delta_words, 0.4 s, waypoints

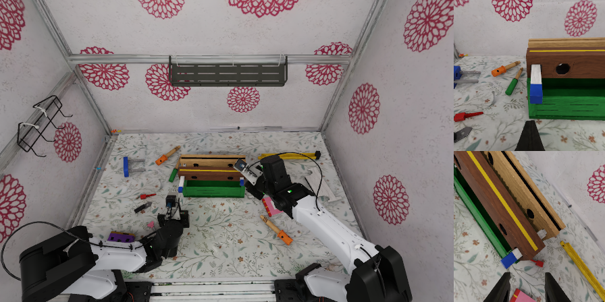R 76 686 448, -39 63 67, 59 -39 71, 38. L -185 754 388, 0 19 98, 100 4 0, 0. Camera 881, -1 77 64, 100 1 0

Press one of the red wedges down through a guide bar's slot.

R right 23 down 6 away 3 tipnear 17 cw 13 tipleft 7 close 1 L right 8 up 15 away 6 tipaway 4 cw 1 tipright 3
